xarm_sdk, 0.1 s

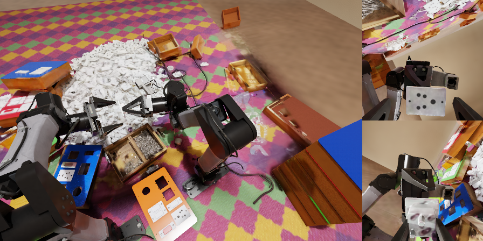R 308 -44 240, 35 93 8, 46 -10 -88, 33. L 316 -2 233, -2 -95 -31, 90 -15 41, 82. Camera -108 3 707, 47 -32 -82, -55 -83 0
right.set_servo_cartesian([307.6, -44.0, 240.2, -85.0, -27.6, -23.1])
right.set_gripper_position(305)
left.set_servo_cartesian([315.9, -1.9, 233.4, 127.0, 59.2, 31.6])
left.set_gripper_position(758)

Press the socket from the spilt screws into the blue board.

right.set_gripper_position(158)
left.set_servo_cartesian([313.3, -9.0, 247.4, 125.1, 57.5, 31.0])
left.set_gripper_position(755)
